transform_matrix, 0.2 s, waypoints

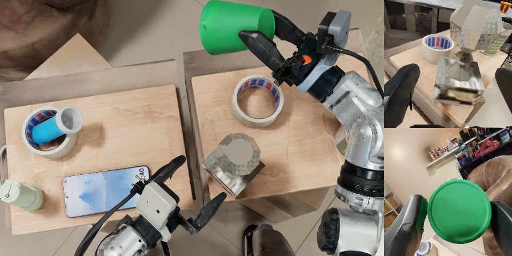R 429 -101 302, 76 63 14, 61 -62 -49, 58. L 255 1 153, 61 -77 -16, -76 -63 13, 75. Camera 150 31 920, 24 -4 -97, -15 -99 0
right matrix: 0.223 0.610 0.760 0.429 -0.463 -0.620 0.633 -0.101 0.858 -0.493 0.144 0.302; gripper: 0.058
left matrix: 0.201 -0.763 0.614 0.255 -0.039 -0.633 -0.774 0.001 0.979 0.132 -0.157 0.153; gripper: 0.075

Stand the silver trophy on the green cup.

right matrix: 0.216 0.589 0.779 0.430 -0.440 -0.653 0.616 -0.105 0.871 -0.476 0.118 0.302; gripper: 0.017
left matrix: 0.166 -0.750 0.640 0.241 -0.114 -0.660 -0.743 -0.005 0.980 0.050 -0.195 0.147; gripper: 0.076
